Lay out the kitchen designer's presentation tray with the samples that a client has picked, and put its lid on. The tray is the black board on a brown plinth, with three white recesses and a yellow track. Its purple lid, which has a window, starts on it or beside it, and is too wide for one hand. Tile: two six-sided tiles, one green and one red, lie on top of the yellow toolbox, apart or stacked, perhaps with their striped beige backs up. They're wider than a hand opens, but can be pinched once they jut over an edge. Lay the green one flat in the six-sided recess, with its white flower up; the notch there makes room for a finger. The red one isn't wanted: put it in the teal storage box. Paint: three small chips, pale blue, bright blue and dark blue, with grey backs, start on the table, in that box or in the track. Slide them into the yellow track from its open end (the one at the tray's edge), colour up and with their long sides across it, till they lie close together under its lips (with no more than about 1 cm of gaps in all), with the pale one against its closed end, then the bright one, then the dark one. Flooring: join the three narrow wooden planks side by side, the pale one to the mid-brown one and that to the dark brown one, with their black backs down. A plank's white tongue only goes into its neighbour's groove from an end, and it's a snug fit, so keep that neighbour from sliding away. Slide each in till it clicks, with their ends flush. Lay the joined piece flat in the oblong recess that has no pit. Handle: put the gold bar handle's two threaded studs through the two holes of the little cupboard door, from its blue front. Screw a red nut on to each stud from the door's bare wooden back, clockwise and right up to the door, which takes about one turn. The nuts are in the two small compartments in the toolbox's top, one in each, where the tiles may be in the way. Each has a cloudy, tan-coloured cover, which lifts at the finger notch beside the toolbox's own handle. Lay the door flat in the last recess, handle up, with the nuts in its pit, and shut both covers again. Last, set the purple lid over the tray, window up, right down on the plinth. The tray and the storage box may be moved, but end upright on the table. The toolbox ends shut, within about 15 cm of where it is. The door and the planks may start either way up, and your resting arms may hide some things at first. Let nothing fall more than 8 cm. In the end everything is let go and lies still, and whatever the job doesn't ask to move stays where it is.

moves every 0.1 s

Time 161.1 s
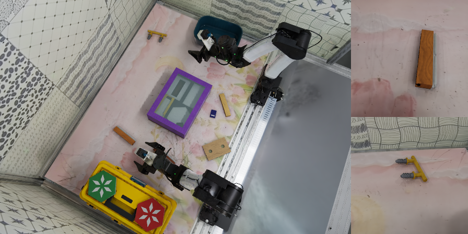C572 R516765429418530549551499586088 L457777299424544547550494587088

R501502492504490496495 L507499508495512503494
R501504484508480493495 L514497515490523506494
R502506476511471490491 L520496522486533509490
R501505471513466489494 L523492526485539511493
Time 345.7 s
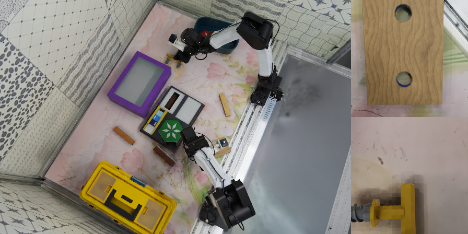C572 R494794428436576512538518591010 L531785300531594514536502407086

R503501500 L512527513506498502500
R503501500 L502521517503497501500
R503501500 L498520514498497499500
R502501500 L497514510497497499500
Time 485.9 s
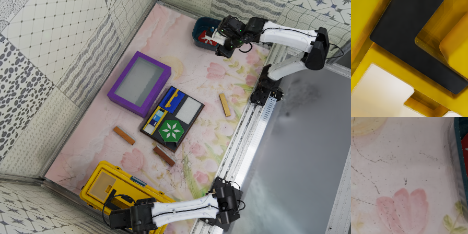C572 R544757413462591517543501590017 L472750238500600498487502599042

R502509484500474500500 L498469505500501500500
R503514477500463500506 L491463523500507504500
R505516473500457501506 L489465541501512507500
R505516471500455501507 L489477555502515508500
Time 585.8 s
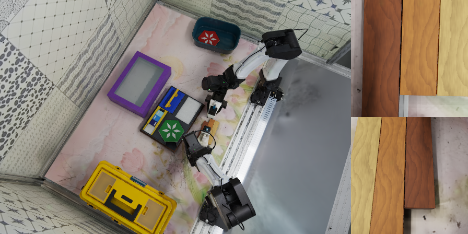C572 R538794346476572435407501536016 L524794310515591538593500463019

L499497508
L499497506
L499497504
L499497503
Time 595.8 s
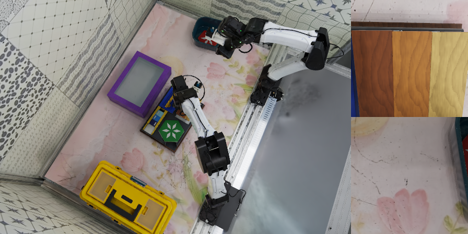C572 R544757413462591518544501590005 L509777352511598519585501448070

L500507495497502498490
L499499498
L498496499
L498496499
L498496499
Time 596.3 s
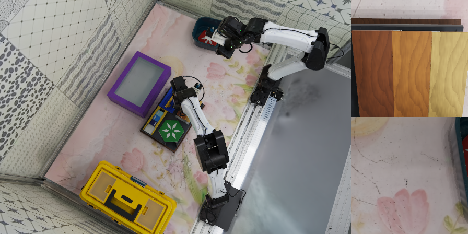C572 R544757413462591518544501590005 L509779351512598517585499447070

L498496499
L499497500
L499497500
L500498500
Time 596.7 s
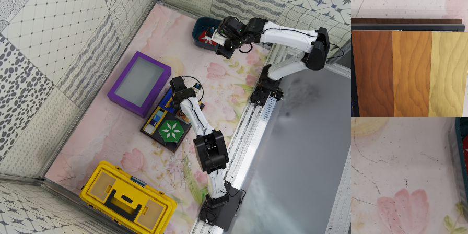C572 R544757413462591518544501590005 L509778351512598518585499447070

L500498500
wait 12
L500501500
L501503501499498499490
L502507500
L502510500497499499490
L502512499497499499490
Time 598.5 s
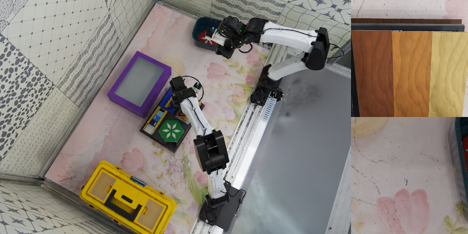C572 R544757413462591518544501590005 L509778351512598518585499447070

L503515498496499498490
L502515498496499498490
L502515498496500498490
L503515498496500498490
L503515498496500498490
L502515498496500498490
L502515498496500499490
L502513498496500499490
L502509499
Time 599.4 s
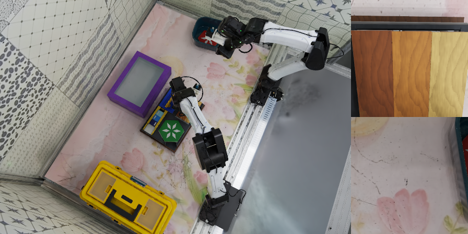C572 R544757413462591518544501590005 L509781351514598515585496447070

L500504500
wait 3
L499500502
L499501503501500501490
L498503504
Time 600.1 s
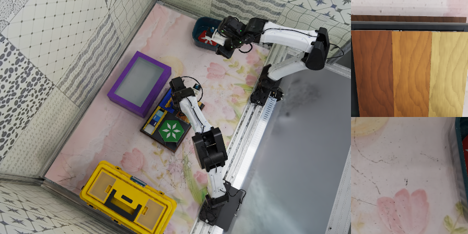C572 R544757413462591518544501590005 L509782351514598515585496448070

L498506504502500501490
L498507505
L498508506503500501490
L498510507503500501490
L498511508504500501490
L498512509504500501490
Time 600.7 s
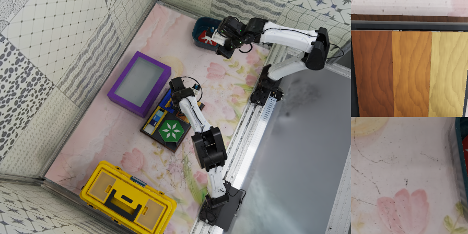C572 R544757413462591518544501590005 L509783351514598515585496448070

L498511510504500501490
L498511510504500502490
L498510510504500502490
L498510510504500502490
L498509510504500502490
L498510510504500502490
L498509510504500502490
L498509510504500502490
L498509510504500502490
L500500500500500500490
L500500500
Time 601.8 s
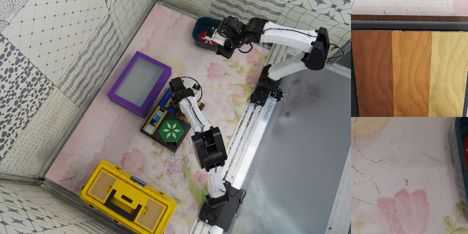C572 R544757413462591518544501590005 L509783352513598516585497448070

hold
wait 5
R482505503504489502505 L500500500500500500515
R463509505507478504505 L500500500500500500515
R447514508511469506508 L499489502504500501513
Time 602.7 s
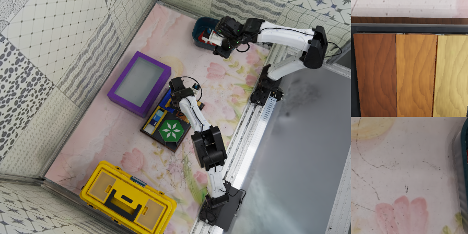C572 R539759414460590517535498594009 L508784352513598516586497448083

R439514509512464508506 L499475501506500502500
R435511508514461511509 L495465497508500502500
R433508508515460512506 L492455494511500502500
R431504508515459513509 L479449481514499499494
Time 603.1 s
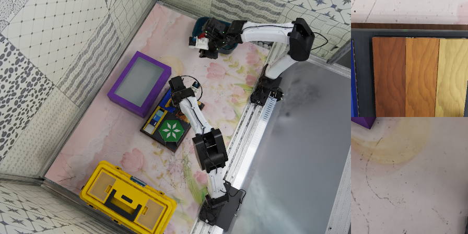C572 R525767416453588510505491599018 L508780354512597520586500449083

R430501509515459514506 L468451468514499495494
R430501508515459514509 L460457458513499492490
R433503507515459514506 L462461456513501491493
R435505506515459513509 L470463456513503490491
